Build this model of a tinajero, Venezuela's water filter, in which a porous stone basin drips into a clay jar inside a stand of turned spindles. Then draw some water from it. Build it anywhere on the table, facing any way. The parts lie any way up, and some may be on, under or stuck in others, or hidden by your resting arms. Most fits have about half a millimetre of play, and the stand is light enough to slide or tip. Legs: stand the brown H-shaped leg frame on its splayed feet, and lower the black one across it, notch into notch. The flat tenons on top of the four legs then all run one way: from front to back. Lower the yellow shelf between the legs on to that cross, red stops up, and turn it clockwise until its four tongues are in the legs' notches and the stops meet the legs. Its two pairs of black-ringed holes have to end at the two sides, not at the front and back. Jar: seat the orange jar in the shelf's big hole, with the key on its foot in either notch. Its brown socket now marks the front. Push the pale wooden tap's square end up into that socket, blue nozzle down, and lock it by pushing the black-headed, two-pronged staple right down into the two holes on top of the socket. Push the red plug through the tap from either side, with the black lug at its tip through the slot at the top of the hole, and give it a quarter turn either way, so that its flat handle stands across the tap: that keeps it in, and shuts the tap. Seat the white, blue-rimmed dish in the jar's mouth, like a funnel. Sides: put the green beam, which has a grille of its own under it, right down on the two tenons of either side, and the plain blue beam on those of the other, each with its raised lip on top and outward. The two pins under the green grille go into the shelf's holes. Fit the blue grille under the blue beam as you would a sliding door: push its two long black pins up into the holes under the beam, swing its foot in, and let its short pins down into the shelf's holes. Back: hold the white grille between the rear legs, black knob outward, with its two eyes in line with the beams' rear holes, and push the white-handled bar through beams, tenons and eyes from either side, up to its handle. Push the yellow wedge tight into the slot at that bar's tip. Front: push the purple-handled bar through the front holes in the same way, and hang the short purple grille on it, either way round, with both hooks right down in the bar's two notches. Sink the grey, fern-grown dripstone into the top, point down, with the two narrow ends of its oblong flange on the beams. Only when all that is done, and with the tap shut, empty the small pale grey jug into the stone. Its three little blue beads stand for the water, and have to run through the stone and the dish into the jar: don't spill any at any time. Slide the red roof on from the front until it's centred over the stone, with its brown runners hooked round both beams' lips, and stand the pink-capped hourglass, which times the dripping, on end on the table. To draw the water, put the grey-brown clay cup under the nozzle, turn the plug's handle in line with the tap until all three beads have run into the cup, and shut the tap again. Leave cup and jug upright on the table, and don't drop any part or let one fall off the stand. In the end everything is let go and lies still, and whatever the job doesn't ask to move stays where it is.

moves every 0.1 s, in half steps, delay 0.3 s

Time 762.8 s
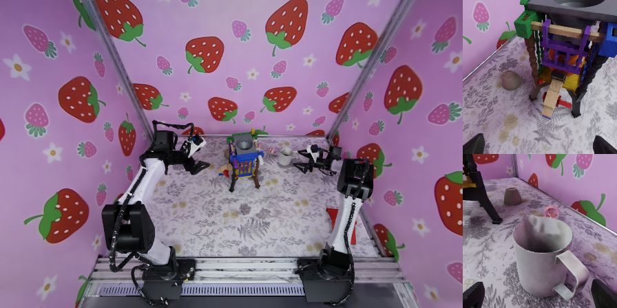C550 R590704419412517543544501590094 L471660386570554547551508414094

L498454506517498497500
L498460506517498497500
L499470504511498498500
L499484504
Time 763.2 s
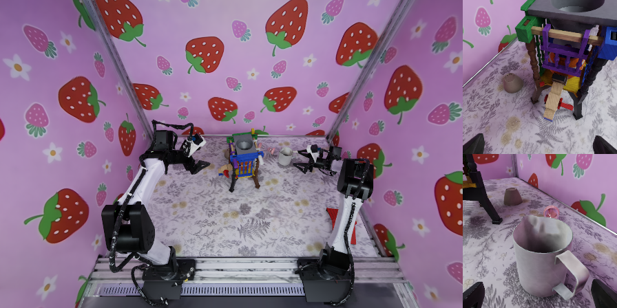C550 R590704419412517543544501590094 L471658386570552548550511414094

hold
hold
hold
R492502507
